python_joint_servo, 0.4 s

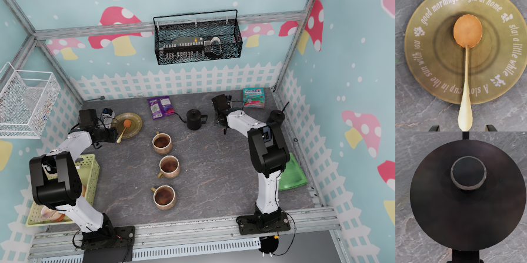R joints 16 113 79 -27 19 25, 471 -223 78, 53 -18 -83, -25 -97 4, 17. L joints 6 101 66 -21 10 17, 440 321 93, 56 -12 -82, -24 -97 -1, 35. Camera -137 -48 933, 55 -3 -84, -8 -100 -2
right.servo_j([0.281, 1.975, 1.387, -0.470, 0.323, 0.442])
right.gripper.move(0.017)
left.servo_j([0.100, 1.765, 1.150, -0.364, 0.183, 0.292])
left.gripper.move(0.035)

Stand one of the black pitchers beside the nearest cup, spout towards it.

right.servo_j([0.284, 1.920, 1.411, -0.443, 0.340, 0.446])
right.gripper.move(0.000)
left.gripper.move(0.036)
